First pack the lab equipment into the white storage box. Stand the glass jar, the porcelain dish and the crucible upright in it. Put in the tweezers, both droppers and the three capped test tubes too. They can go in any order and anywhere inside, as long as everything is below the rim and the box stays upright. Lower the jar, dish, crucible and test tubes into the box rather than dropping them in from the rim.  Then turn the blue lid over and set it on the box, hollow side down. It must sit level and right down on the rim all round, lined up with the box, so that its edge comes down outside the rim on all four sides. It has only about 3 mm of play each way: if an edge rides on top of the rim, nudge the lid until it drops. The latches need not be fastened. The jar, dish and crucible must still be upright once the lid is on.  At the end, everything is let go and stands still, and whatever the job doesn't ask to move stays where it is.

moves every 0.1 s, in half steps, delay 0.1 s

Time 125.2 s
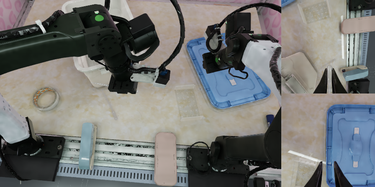C565 R562651350491591540597499525026 L495628318524597495482500402010

L461432560504526491491
L461446560503526488491
L464452561503526488491
L462458562503528486491
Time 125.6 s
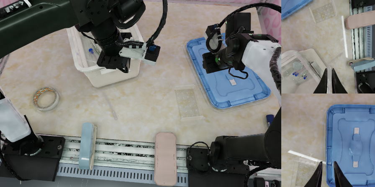C565 R562651350491591540597499525026 L489622330526596493473501404010

L464462561504528484491
L464470561504528484491
L466476562506528485491
L480474539505522487491
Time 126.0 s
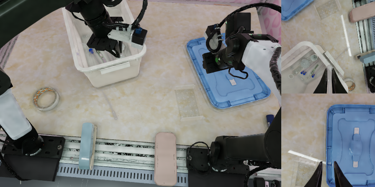C565 R562651350491591540597499525026 L484622343529595491464502407010

L485482533505520487491
L489484528505518487491
L490486530507516488491
L492484529507510488491
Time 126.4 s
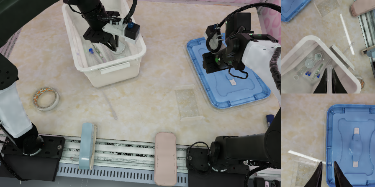C565 R562651350491591540597499525026 L481625348530595488457503410010

L495484524506506490491
L497484518506504491491
L497486514505502493491
L497486514502500494491
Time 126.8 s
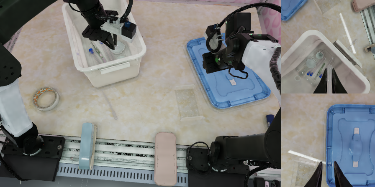C565 R562651350491591540597499525026 L480627351530595488455503411010

L495486513502498494491
L493488512
L493486512504498495491
L494484509504498495491
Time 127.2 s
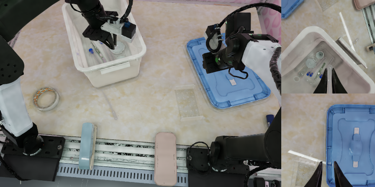C565 R562651350491591540597499525026 L480629353530595488455503411010

L496484505
L495482502
L495482502
L495480502
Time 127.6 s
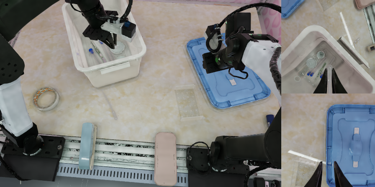C565 R562651350491591540597499525026 L480629354530595488455503411010

L495480502
L496482500
L498482499
L499482497
L500482496
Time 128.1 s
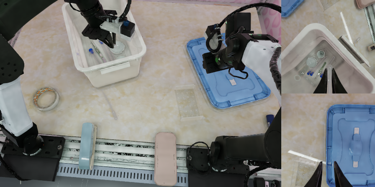C565 R562651350491591540597499525026 L479629354530595488456503410010

L501482498
L501484498
L501486498
L499490497
L499494497
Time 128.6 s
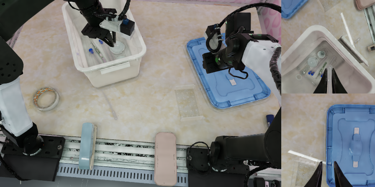C565 R562651350491591540597499525026 L479627354531594489456504410010

hold
hold
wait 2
L497516512501508498491
L497532524503516497491
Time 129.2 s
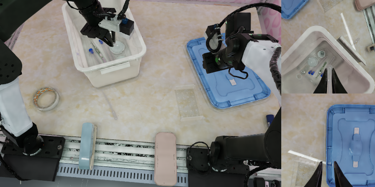C565 R562651350491591540597499525026 L479627354532594489455505411010

L489554539503520499491
L486576546500522500491
L486600546495522502491
L484612545491524505491
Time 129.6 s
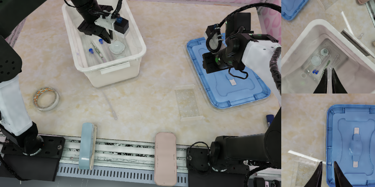C565 R562651350491591540597499525026 L476631360533594489448509415010

L485612542494522504491
L484608539497522503491
L485610533497522503491
L485612531498520504491
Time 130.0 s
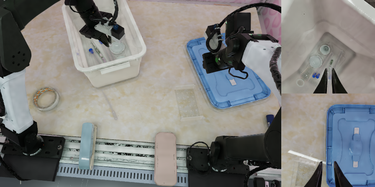C565 R562651350491591540597499525026 L473644366531594486440507420010

L487618521498518506491
L487620512498516506491
L487614501497512507491
L485612494494508509491
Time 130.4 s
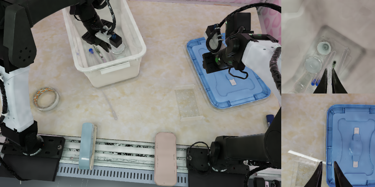C565 R562651350491591540597499525026 L471657368530594484435508425010

L487596490492504510491
L485584490490502509491
L486568488489500511491
L483560482489500511491
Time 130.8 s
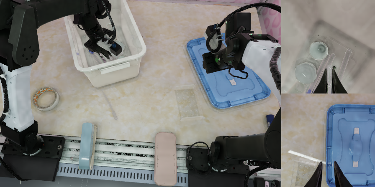C565 R562651350491591540597499525026 L471664368529594482433506426010

L483552482489500511514
L485548483489500511513
L486542488492500510511
L486542488492500510500
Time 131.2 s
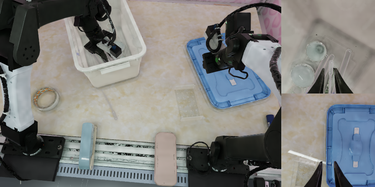C565 R562651350491591540597499525026 L470666367529594482433506426022

L486542488492500510500
L486542486490500509500
L489528491493500508500
L493506497498500504500
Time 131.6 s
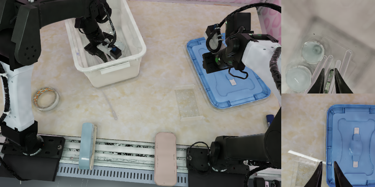C565 R562651350491591540597499525026 L469670366526594479433502426022

L497454501
L499410502
L501368492501500503500
L501338481503500503500
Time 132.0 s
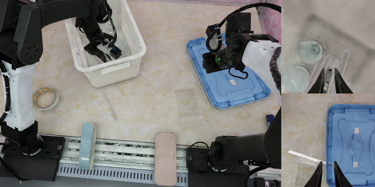C565 R562651350491591540597499525026 L470664367525594479433501426022

L496330457505500504500
L491332438509500506500
L496348419513504505512
L503364413520506504512
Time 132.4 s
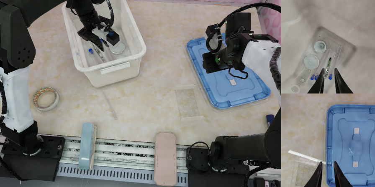C565 R562651350491591540597499525026 L469642363524596483432504426028

L506380412523506503506
L503394413523506501500
L502414415523504503500
L503428419523504503500
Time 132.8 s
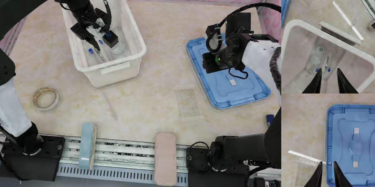C565 R562651350491591540597499525026 L472626351524597494428513432034

L505444420521504502500
L506454422519504501500
L509468426516504502500
L512478429516504504500
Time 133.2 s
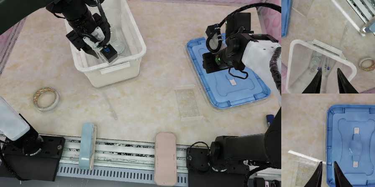C565 R562651350491591540597499525026 L473620337521598500423516438034

L515494432514506503500
L517504436514506503500
L520518446514506503500
L524526451512506503500
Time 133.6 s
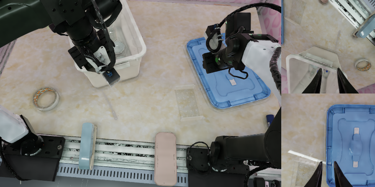C565 R562651350491591540597499525026 L476623325515599501418513445034

L523542460509504504500
L523550464509504504500
L519530480509500499500
L523532481507502499500
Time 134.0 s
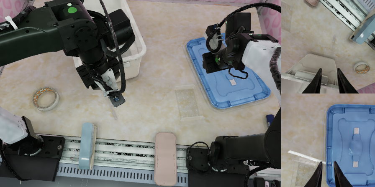C565 R562651350491591540597499525026 L477633317507600501414506449034

L525542480507502499500
L525562471506506500500
L527570472506506502500
L527546487505502498500
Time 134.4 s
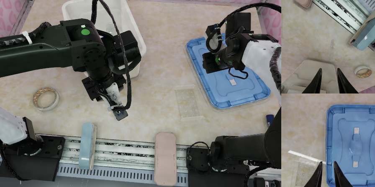C565 R562651350491591540597499525026 L479642312503600501412503453034

L526540495505500493500
L522538498505500493500
L517542494504500495500
L517528496504500495500
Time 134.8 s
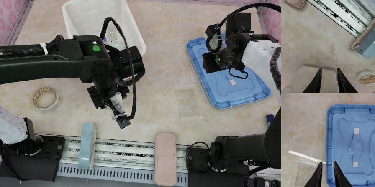C565 R562651350491591540597499525026 L480650311503600501411503454034

L512520498503500497500
L504516500
L498516499502500501500
L494516498501500503500
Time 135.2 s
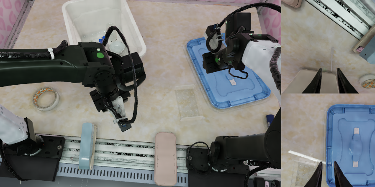C565 R562651350491591540597499525026 L480653311502600501411502454034

L496512500501500503500
L494514500501500503500
L492516499500500504500
L494512500
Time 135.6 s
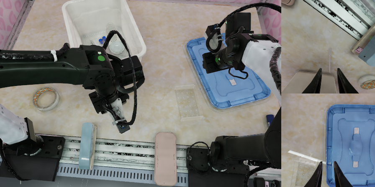C565 R562651350491591540597499525026 L478655310500600500411500454034

L497508501
L502502501
hold
hold
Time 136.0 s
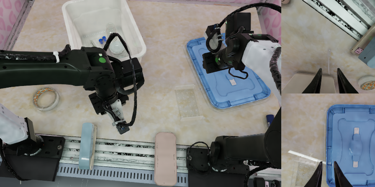C565 R562651350491591540597499525026 L478656310500600500411500454034

hold
L515516510505502493500
L529534518508502486500
L527558519508502486500
L521572517506502490500
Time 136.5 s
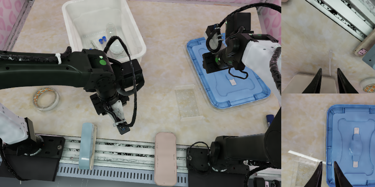C565 R562651350491591540597499525026 L479661311502600501411502455034

L512570513505502493500
L507566509503500497500
L502548505501500498500
L498536504500500500500
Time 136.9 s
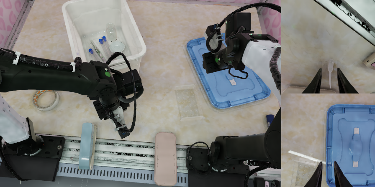C565 R562651350491591540597499525026 L478673311500600502410501456034

L497520503
L496510500499500502500
L497504501
L497504501
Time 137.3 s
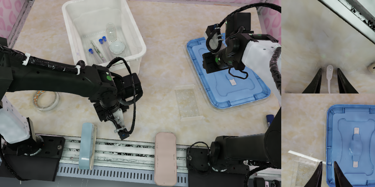C565 R562651350491591540597499525026 L478675311500600501410501456034

L497504501
L497506501
L497506501
L497506501
L497508501
L496508500
L496508500499500502466
L496508500499500502466
L497508501499500502487
L497508501499500502490
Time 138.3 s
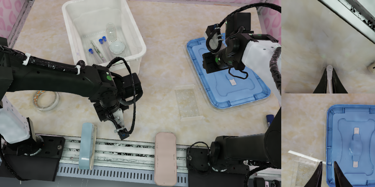C565 R562651350491591540597499525026 L478675311500600501410501456011

L497506501499500502490
L496506500499498502490
L497506501
L497506501
L499500502501498498490
L503494503502498496490
L506460496
L509426489500496494490
L499388471501492498490
L490354457499486502490
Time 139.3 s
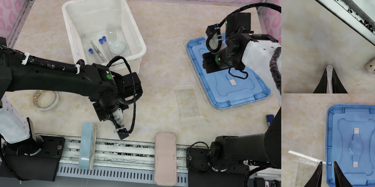C565 R562651350491591540597499525026 L477671310499600501411500455011

L473338444501480507490
L453340440501476513490
L451346450504474510490
L458346461509476506490
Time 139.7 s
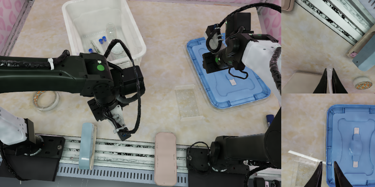C565 R562651350491591540597499525026 L477649303498600502414499449011

L474348485512480496490
L484350502513484490490
L491374529509488484490
L497394544502492479490
